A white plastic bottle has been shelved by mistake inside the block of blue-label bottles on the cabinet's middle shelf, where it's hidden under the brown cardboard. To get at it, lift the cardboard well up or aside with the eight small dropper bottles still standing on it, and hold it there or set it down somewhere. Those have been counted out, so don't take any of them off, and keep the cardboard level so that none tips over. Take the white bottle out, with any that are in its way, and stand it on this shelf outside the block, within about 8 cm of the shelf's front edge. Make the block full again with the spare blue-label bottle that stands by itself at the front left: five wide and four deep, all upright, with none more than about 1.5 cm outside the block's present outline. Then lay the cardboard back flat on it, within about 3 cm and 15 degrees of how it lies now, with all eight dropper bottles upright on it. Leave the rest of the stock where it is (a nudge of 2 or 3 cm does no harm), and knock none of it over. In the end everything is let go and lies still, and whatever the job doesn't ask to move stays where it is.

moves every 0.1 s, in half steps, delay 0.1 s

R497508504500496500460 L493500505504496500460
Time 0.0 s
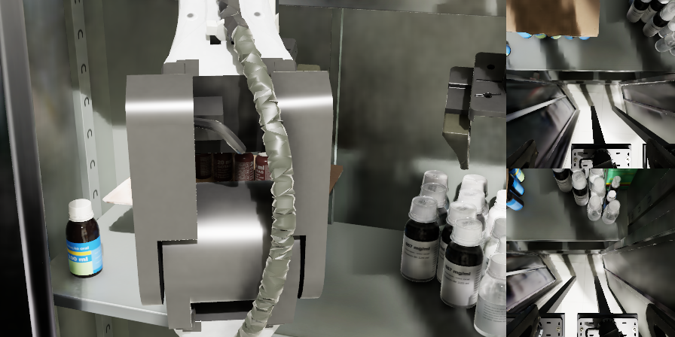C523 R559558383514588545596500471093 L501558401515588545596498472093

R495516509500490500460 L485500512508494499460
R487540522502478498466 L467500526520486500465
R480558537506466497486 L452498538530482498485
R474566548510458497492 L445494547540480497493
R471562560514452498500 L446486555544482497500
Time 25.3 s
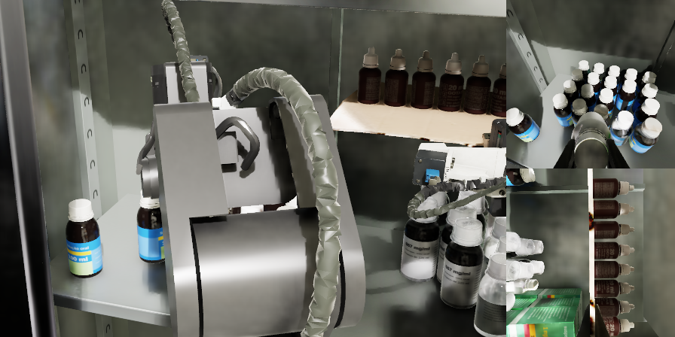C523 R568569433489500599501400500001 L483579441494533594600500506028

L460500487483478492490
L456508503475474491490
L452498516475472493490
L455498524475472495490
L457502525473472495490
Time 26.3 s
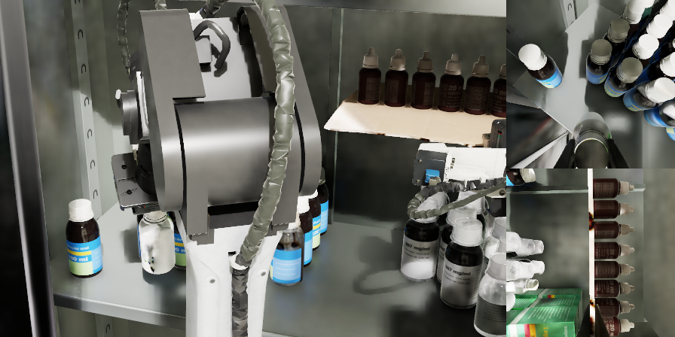C523 R568569433489500599501400500001 L470598446480576561594497535028

L460512533479476496490
L465502528488480499490
L471498524496486502490
L476494519502490504490
L480490521507492505490
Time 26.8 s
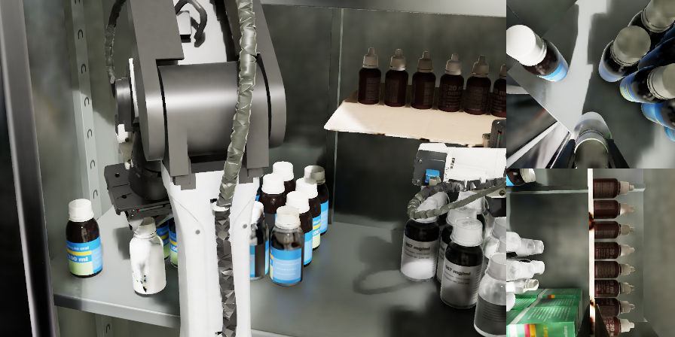C523 R568569433489500599501400500001 L467607451478585547590500543028

L479486523509492505490
L479480525511494505490
L481484523511494505490
L482490518509496505490
L485494512507496505490
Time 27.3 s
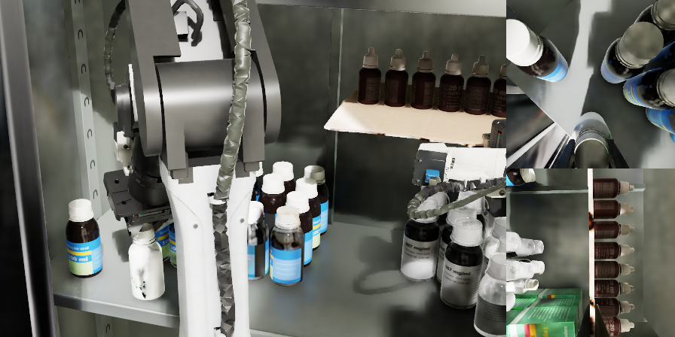C523 R568569433489500599501400500001 L466608452477585547590500544028

L485498510506496503490
L487498508504496503490
L487498506504496503490
L488498503504496503490
L488498503
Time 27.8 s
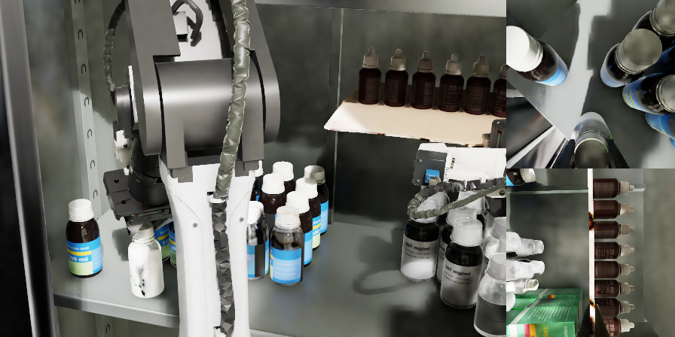C523 R568569433489500599501400500001 L466608453477585548590500544028

L488498501
L488498501
L488498501
L490498499
L492498497
L494498497
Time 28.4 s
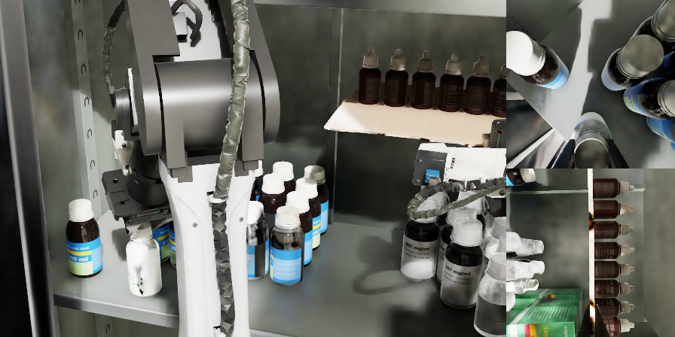C523 R568569433489500599501400500001 L465608454476584549589500545028

L496498497
L498498496
hold
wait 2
L500498498498500500520
L500498498498500500520
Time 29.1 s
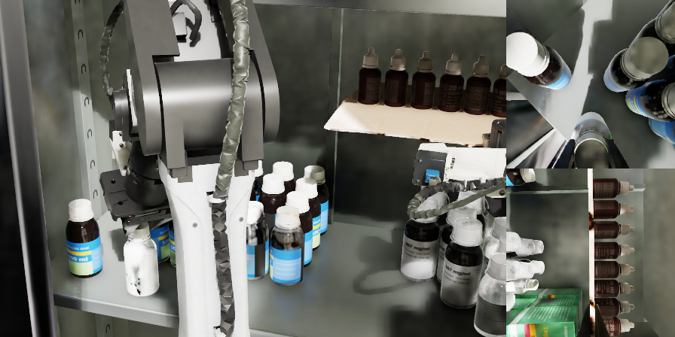C523 R568569433489500599501400500001 L464608453475583549589500545028

L502498498498500500518
L504498500
L506498501
L506496503
L508492499498502498500
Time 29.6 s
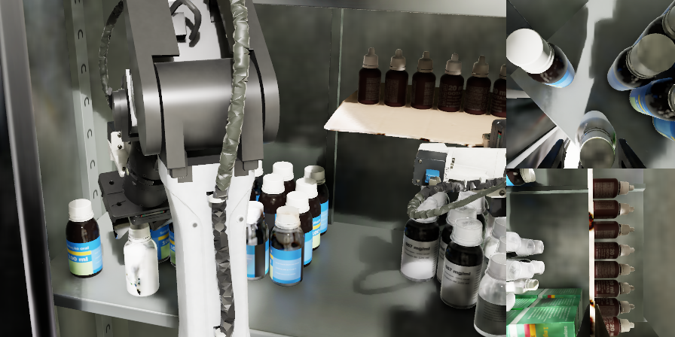C523 R568569433489500599501400500001 L464609453474584548589501546046

L507486493496502497500
L504460498
L503432506502502500500
L485418524515496504500
L470416532523492509500
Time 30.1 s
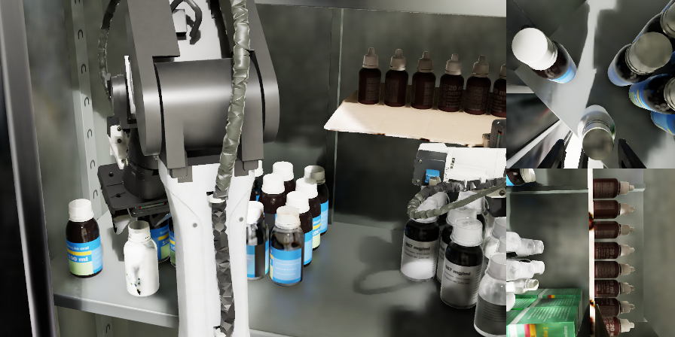C523 R568569433489500599501400500001 L464605452475586545589502546046

L452436532528486513500
L439452532530482514500
L438458536530480514500
L453464532526484513500
L461478525521486510500
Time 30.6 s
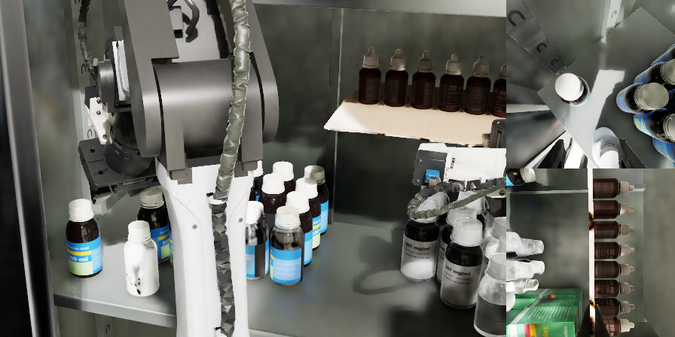C523 R568569433489500599501400500001 L456597456466578552585501553046

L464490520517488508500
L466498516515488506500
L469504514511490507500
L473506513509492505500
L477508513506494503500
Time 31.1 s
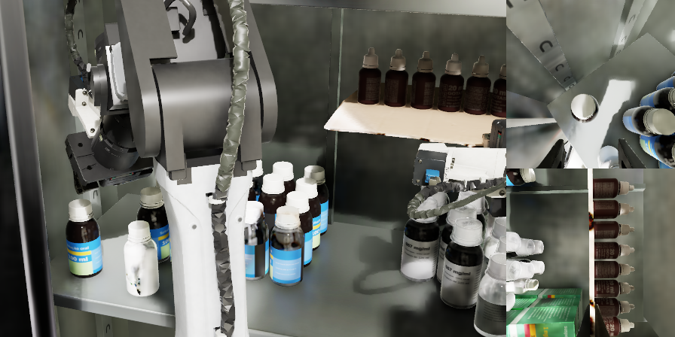C523 R568569433489500599501400500001 L450595458459572556581501559046

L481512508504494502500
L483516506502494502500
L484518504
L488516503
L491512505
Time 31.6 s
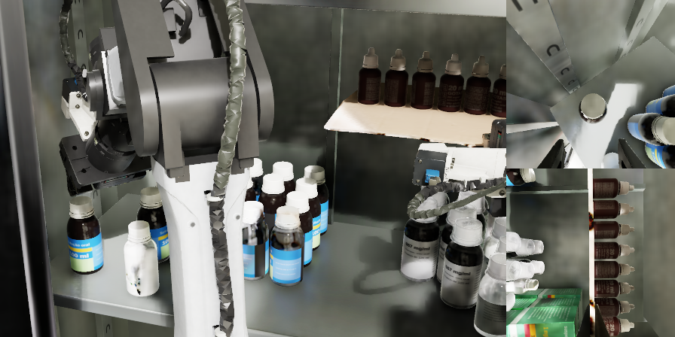C523 R568569433489500599501400500001 L448596458457572555580501560046

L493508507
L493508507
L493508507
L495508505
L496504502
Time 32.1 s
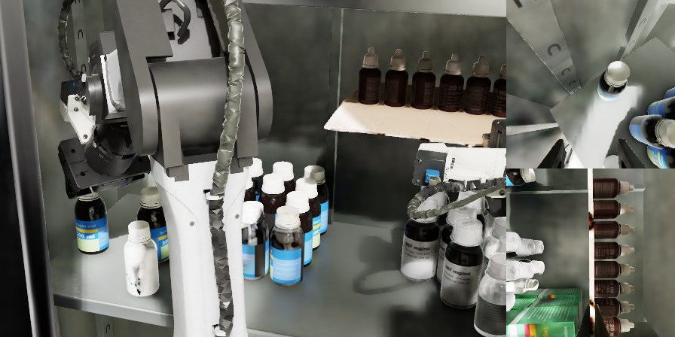C523 R568569433489500599501400500001 L448597459457571555579501561046

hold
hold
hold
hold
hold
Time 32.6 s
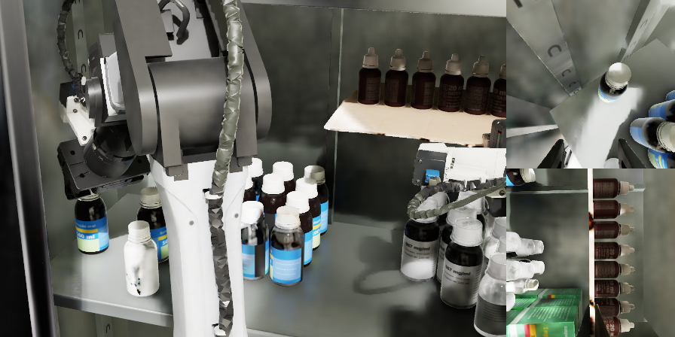C523 R568569433489500599501400500001 L447597459456571556579501561046

L501500512500508500500
L503498524502514500500
L499496544502524502500
L498488565506534501500
L496474581508538503500
L494468585511540505500
L494466587513540505500
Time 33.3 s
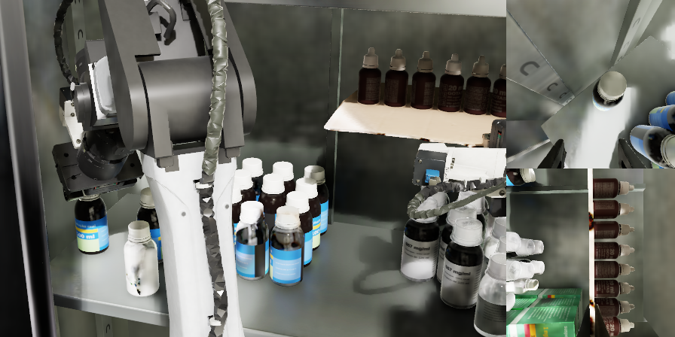C523 R568569433489500599501400500001 L445600466463571559585501553046

L494468583513540505500
L495480573511532505500
L495490561511526505500
L499500544510518503500
L500506532508512503500
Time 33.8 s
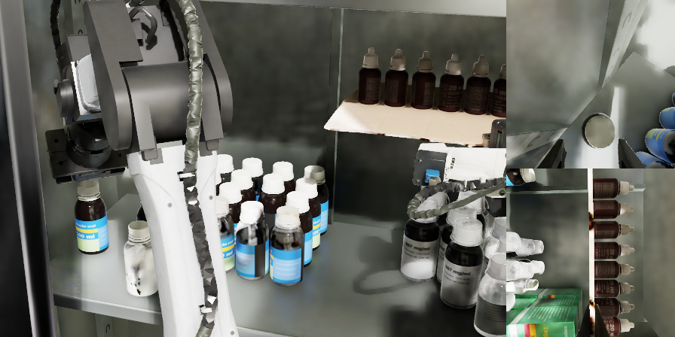C523 R568569433489500599501400500001 L442601478471569566592501540046

L501504526508510503500
L503504522508508503500
L506508519506508501500
L508510513504508500500
L509514509500508500500
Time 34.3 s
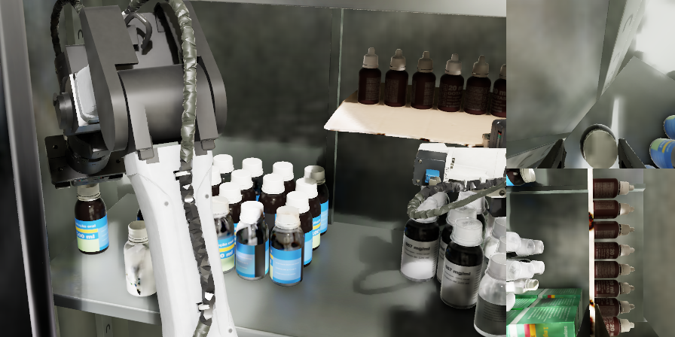C523 R568569433489500599501400500001 L440603481470566569592501539046

L511518507498508498500
L511524505498508498500
L511524505498508498500
L511516505498508498500
L511508507500508498500
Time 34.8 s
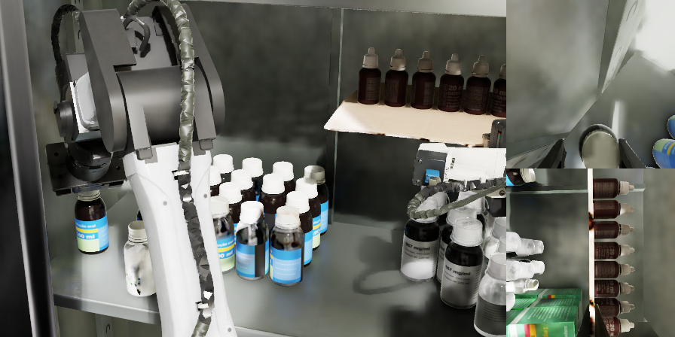C523 R568569433489500599501400500001 L440606481471567568592501539046

L511502507500508500500
L511500507502508500500
L511500507502508500500
L511502507502508500500
L509502507500508500500
L507502505
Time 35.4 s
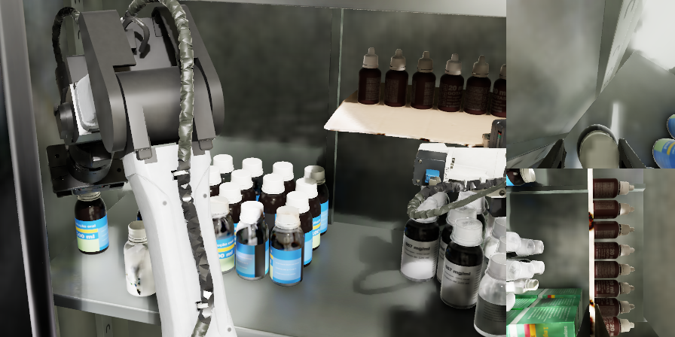C523 R568569433489500599501400500001 L441606481472567569593500537046

L504502503
hold
hold
hold
hold
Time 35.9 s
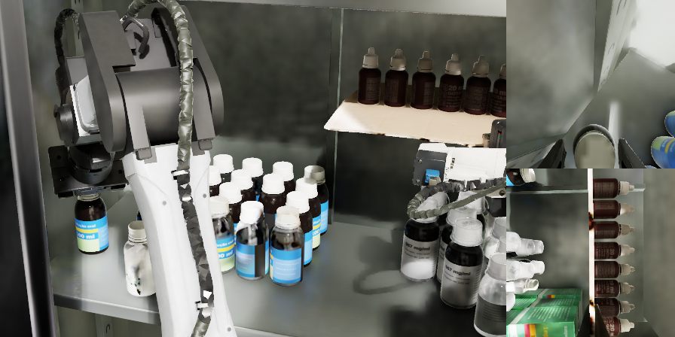C523 R568569433489500599501400500001 L442607482474567569594500535046

L500498500500498500460
L500496500500498500460
L500498500500498500471
L498496500500498500471
L498496500500498500471
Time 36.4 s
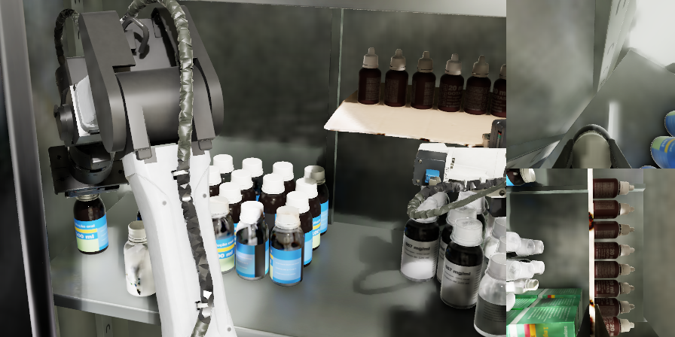C523 R568569433489500599501400500001 L442607482474567569594500535029

L498482500506498501490
L498468502510498503490
L503438496521500508490
L507410491531500510490
L514376484544506515490
L516344486555510518490
L510354499550510516490
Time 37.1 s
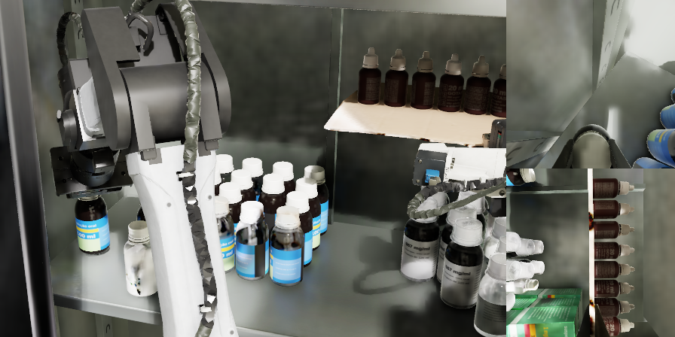C523 R568569433489500599501400500001 L444602478473561575594500534029

L508356497554514516490
L508366487556520515490
L513374470556524517490
L516366466561528519490
L516356470565528522490
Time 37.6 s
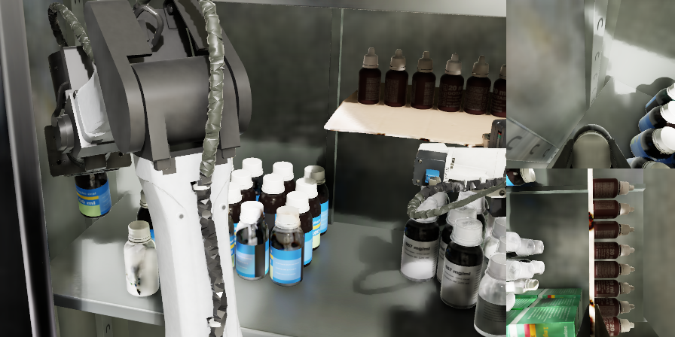C523 R568569433489500599501400500001 L445590474477544587596496527029

L518354470567530524490
L530368468559528525490
L542384467553528524490
L569408471539524523490
L588426475529522521490
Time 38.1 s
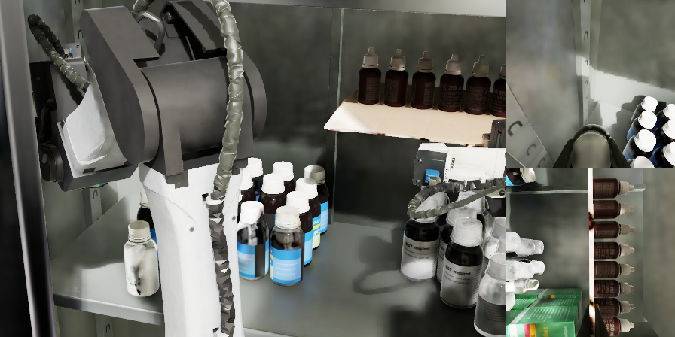C523 R568569433489500599501400500001 L449578468488519598599497512029

L598436478523520521490
L609440483519522522490
L577444487519516520490
L569448486518514518490
L573454485516512518490
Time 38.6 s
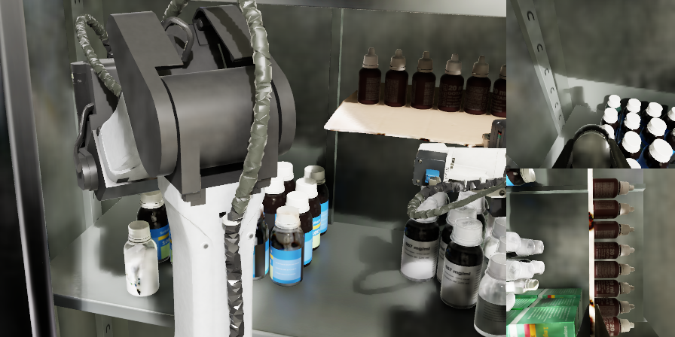C523 R568569433489500599501400500001 L464576466499516599600502501029

L561456485516510516490
L571452485516512516490
L572454483516510516490
L556458483516508514490
L569462484514510514490
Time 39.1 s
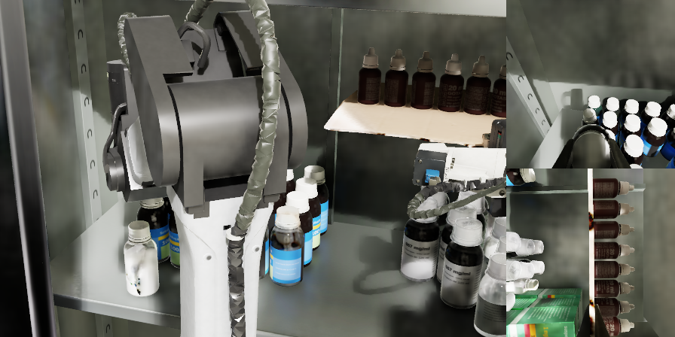C523 R568569433489500599501400500001 L478575465506515599599507493029

L569464484514510514490
L552464484514506512490
L564466482514510512490
L560466483514508512490
L554470481513508510490
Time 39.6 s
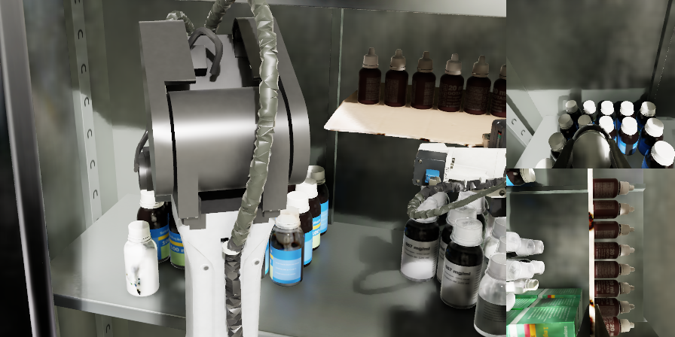C523 R568569433489500599501400500001 L492575464514514598598513484029

L552468484513508510490
L540468483513506508490
L539466485513506508490
L532466484513504506490
L526468485513504506490
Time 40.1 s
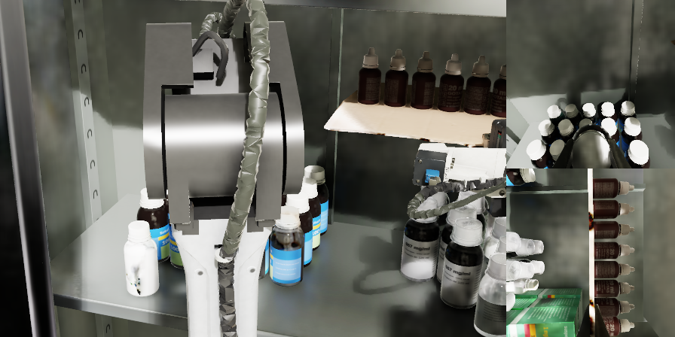C523 R568569433489500599501400500001 L501575463520514597596516478029

L518468486513502505490
L516468486513502505490
L518468486513502505490
L520468485512504503490
L522468485512504503490
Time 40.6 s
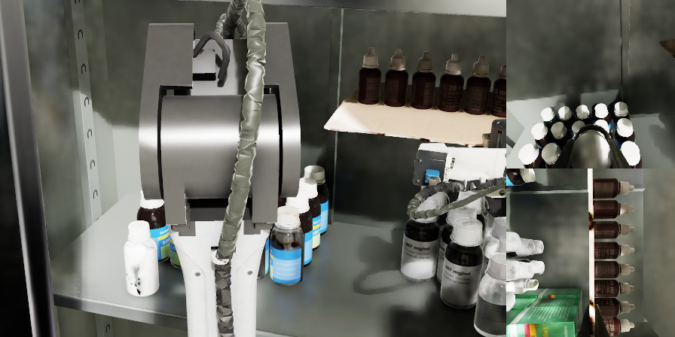C523 R568569433489500599501400500001 L505575463522515596595517476029

L514468486512502503490
L508468487512502503490
L504468485512500503490
L502468486512500503490
L503468488512500503490
L503468488512500503490
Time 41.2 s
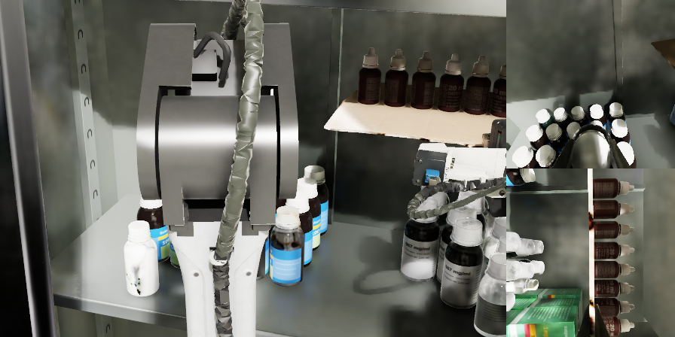C523 R568569433489500599501400500001 L506575462523514596595517474029

L503470490512500503490
L501476494510500501490
L502484500506500501490
L500490502
L500494502
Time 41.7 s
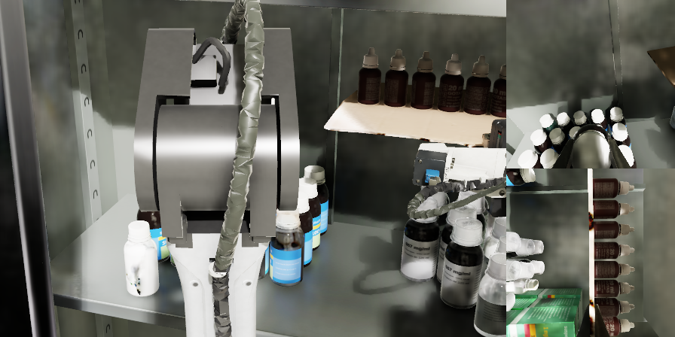C523 R568569433489500599501400500001 L507572461523511597595519475029

L500494502
L500496502
hold
hold
hold
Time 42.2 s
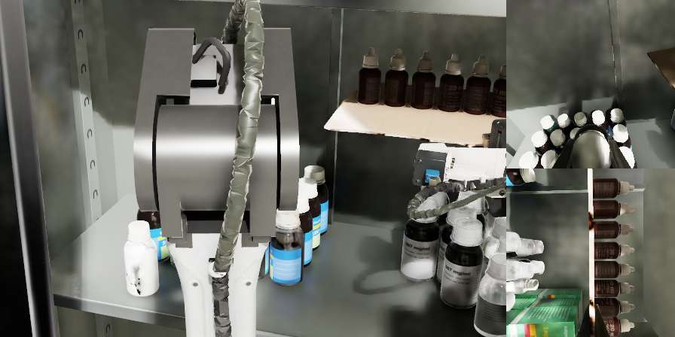C523 R568569433489500599501400500001 L507571461523510597595520475029

hold
L500514502490500499490
L498532504480500498490
L499542510470500500490
L498546514464500498490
L498548520460500499490
L498556518458500499490
L498566516456500499490
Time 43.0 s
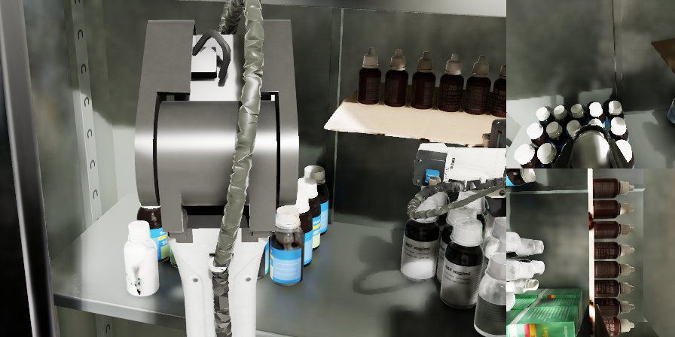C523 R568569433489500599501400500001 L507574463523522595595516473029

L498568514454500500490
L498566514454500500490
L498562514456500499490
L498560514458500499490
L498560516458500499490
